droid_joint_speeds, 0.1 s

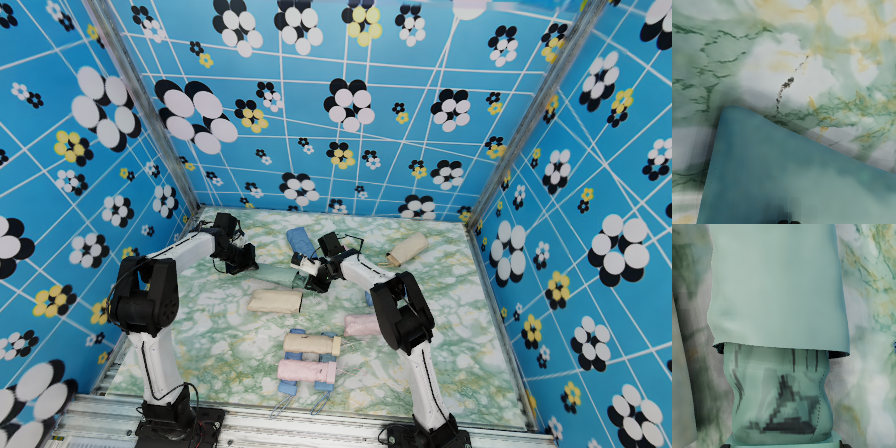R joints 33 130 96 -28 -25 -39, 412 38 31, 13 58 -81, 98 -22 0, 45. L joints -1 117 84 -41 23 -25, 440 227 56, 24 -39 -89, 28 -85 45, 0. Camera -75 -69 874, 67 3 -74, 7 -100 2

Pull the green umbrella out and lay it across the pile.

[-0.18, -0.25, -0.39, 0.04, -0.05, -0.16, 1.00, 0.00, 0.03, 0.06, -0.07, 0.00, 0.00, 1.00]
